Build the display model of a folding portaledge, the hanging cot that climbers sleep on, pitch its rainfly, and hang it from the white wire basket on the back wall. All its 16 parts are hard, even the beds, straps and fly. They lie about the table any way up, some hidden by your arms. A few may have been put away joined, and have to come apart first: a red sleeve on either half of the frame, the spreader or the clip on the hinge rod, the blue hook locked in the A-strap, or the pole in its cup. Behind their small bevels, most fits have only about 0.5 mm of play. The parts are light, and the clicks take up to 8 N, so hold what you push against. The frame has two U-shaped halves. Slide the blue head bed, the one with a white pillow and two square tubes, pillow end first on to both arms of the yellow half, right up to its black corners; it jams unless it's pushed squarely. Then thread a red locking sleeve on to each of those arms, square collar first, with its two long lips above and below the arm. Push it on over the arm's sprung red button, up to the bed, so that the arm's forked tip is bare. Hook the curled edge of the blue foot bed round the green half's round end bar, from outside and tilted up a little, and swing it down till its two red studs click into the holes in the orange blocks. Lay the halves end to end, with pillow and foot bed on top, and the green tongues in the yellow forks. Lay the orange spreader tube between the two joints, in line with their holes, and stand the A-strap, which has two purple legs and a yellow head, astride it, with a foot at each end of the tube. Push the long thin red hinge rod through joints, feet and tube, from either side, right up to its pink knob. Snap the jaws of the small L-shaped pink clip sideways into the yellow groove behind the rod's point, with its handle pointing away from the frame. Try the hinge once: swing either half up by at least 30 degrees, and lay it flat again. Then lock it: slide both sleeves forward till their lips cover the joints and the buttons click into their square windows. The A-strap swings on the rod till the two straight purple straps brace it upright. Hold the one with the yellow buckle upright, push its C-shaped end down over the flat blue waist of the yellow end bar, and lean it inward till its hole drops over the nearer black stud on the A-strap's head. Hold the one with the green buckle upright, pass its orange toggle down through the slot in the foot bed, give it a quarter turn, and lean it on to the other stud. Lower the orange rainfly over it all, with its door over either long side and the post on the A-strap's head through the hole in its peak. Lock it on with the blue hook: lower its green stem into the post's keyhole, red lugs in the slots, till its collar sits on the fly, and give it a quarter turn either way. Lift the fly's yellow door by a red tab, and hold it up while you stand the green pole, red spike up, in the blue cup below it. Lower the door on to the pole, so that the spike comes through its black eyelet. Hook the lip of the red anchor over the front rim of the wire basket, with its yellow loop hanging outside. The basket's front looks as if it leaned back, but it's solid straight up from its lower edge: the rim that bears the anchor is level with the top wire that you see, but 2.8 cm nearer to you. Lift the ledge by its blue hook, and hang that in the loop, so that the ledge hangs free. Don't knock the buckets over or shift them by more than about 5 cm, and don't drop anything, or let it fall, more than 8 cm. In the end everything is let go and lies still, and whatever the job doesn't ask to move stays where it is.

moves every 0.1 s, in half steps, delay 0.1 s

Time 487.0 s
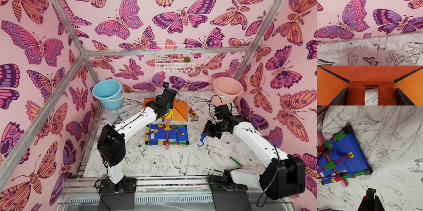C551 R568684345463590524578544455007 L510653390509552585600500490056

R488496545520486521494 L486458431509486492490
R477482531519486515494 L483466428507484495490
R479482520514488512494 L481476418508482497490
R482486515512492510494 L484474432508486497490
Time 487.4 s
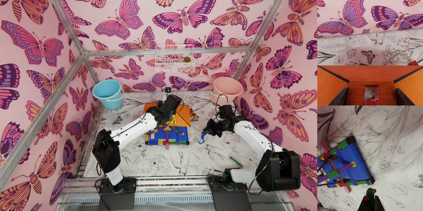C551 R570686350457586528575551458007 L512651379507551586600499492056

R486488513510492508494 L483474440507486495490
R488490510507494507494 L477472453507484495490
R493494505505496505494 L474474456507484495490
R497496505 L475474460508486497490
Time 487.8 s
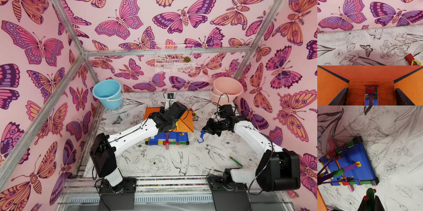C551 R568685351453583530574556462007 L514651369506551586600499494056

L477474463508488497490
L477474472508488497490
L475474476508488497490
L475476476506490497490
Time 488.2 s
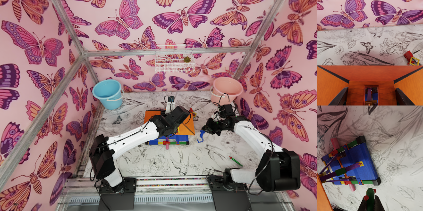C551 R568685352452582530574557464007 L515651364505551586600499495056

L475474476506490497490
L477474476508490497490
L476474482508492497490
L476474488508492497490
